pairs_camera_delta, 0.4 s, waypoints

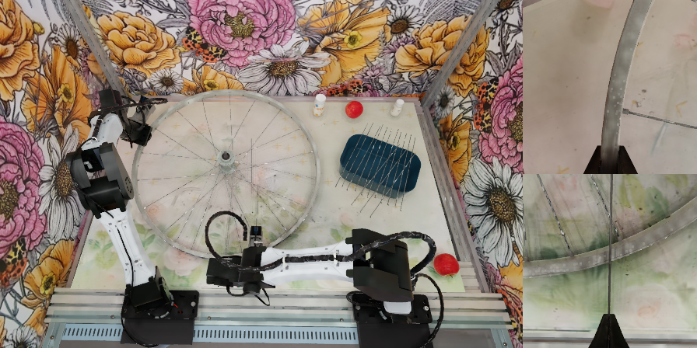R -19 261 864, -1 21 98, 100 4 0, 1. L -387 -129 1074, 14 4 99, 93 34 -14, 13. Camera 928, -1 -51 -86

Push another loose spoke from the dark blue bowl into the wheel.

R: position x=+5 y=-100 z=+61 rotation rx=+4.0 ry=-0.2 rz=-1.2 grip=-1 | L: position x=+0 y=+0 z=+0 grip=-5
